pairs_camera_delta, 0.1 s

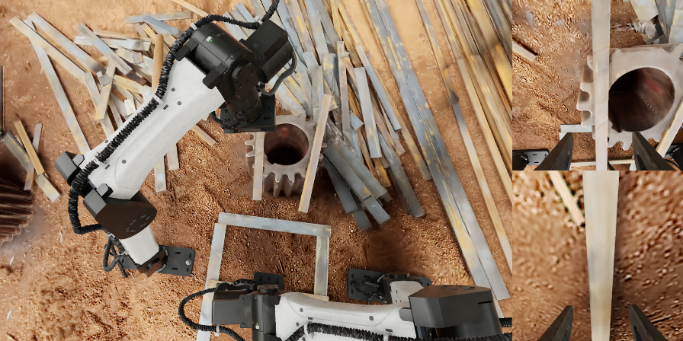R 25 301 642, 2 30 95, 12 -95 30, 53. L -2 -94 565, 17 20 97, 99 0 -17, 54. Camera 727, -6 -30 -95

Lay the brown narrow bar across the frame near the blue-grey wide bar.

R: position x=+0 y=+0 z=-3 rotation rx=-0.2 ry=+0.5 rz=-0.1 grip=+1 | L: position x=+9 y=+5 z=+33 rotation rx=-4.5 ry=-4.0 rz=+1.6 grip=-1
